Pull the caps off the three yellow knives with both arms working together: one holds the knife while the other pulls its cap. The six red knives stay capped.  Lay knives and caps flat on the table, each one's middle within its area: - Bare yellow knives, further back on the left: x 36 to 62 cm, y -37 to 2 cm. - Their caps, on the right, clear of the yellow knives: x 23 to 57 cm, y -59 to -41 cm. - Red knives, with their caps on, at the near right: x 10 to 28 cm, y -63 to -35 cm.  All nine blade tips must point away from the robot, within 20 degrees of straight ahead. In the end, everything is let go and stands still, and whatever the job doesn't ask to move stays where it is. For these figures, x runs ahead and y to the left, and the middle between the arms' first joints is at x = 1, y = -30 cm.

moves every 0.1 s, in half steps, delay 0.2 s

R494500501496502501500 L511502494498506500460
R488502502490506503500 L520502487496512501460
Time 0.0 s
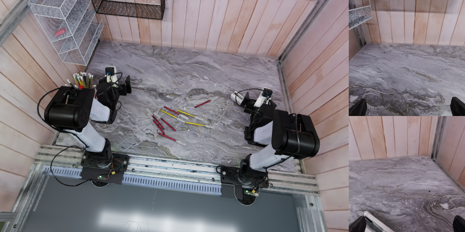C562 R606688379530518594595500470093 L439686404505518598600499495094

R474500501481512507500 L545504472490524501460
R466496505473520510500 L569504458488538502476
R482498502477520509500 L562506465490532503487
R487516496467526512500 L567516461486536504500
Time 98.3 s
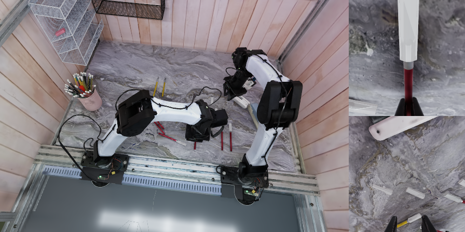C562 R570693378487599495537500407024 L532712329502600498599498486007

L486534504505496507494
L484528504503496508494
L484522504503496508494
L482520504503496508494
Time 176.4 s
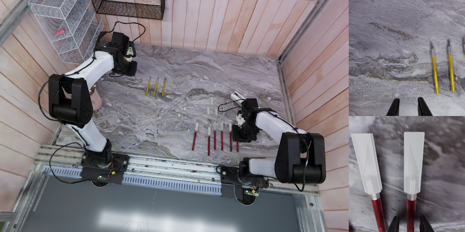C562 R582715331498600499599502489020 L454682408510588547597501478021

R506434499508502497500
R506412501518502496500
R507402495522502495500
R508400487529502494500
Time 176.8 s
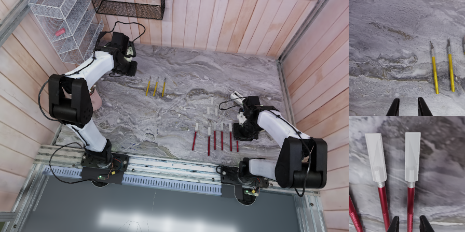C562 R582707332498600503599503490020 L454682408510588547597501478021

R506400485533502494500
R506422485529502492500
R506442487521504493500
R507470491511504494500
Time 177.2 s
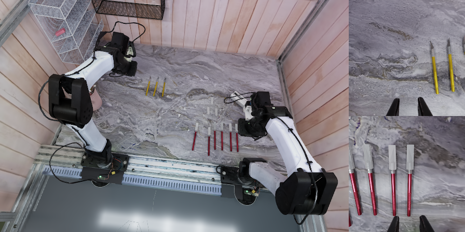C562 R582691332499598521600503491020 L454682408510588547597501478021

R507484495508506497500
R506490499506504497500
R506490501506504497500
R506490503508504497500
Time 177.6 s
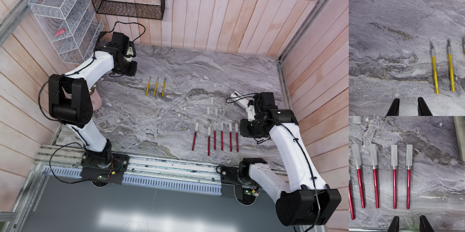C562 R582688330500597523600502491020 L454682408510588547597501478021

R506488503508504499500
R505488505508504499500
R505490505508504499500
R505490505510502499500
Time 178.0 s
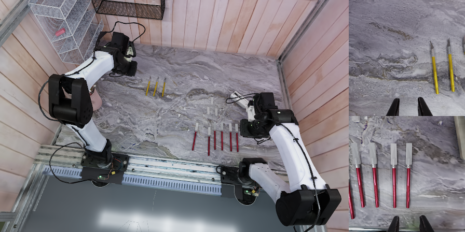C562 R582688330501598522600501491020 L454682408510588547597501478021

R505490505510504499500
R505490505508504499500
R505492505508504499500
R505490505508504499500
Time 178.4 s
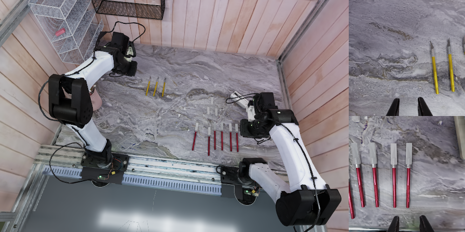C562 R582688330501598522600501491020 L454682408510588547597501478021

R505490505508504499500
R505490505508504499500
R505490505508504499500
R505490505510504499500
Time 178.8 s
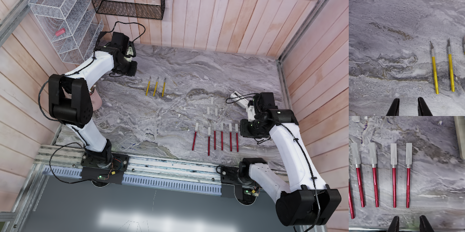C562 R582688330501598522600501491020 L454682408510588547597501478021

R505490505510504499500
R505490505508504499500
R505492505508504499500
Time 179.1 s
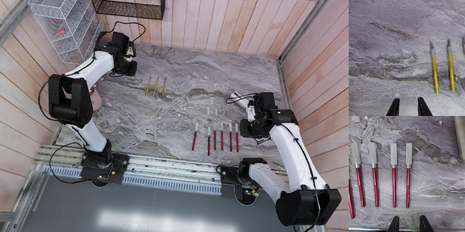C562 R582688330501598522600501491020 L454682408510588547597501478021

R505490505508504499500
R505490505508504499500
R505490505508504499500
R505490505508504499500
R505490505510504499500
R505490505510504499500
R505490505508504499500
R505492505508504499500
R505490505508504499500
R505490505508504499500
R505490505508504499500
R505490505508504499500
R505490505510504499500
R505490505510504499500
R505490505508504499500
done
